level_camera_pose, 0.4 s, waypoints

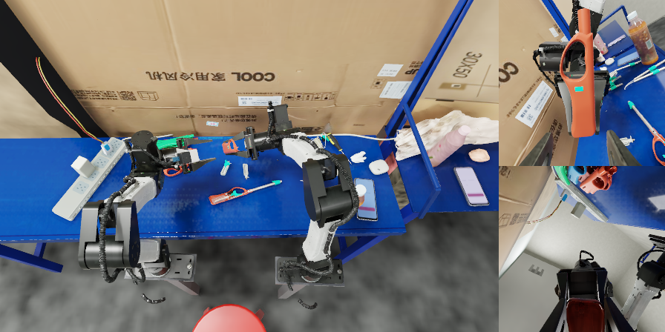R -52 766 487, -97 22 -7, 19 55 -82, 33. L -102 727 453, 96 4 26, 19 58 -79, 50. Camera 951, 2 88 48, 100 -2 0
R487692372403522493519555418033 L474682363596504526519558421050

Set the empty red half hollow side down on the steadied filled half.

R488694372403522494518555418027 L475683362597504524518556419050
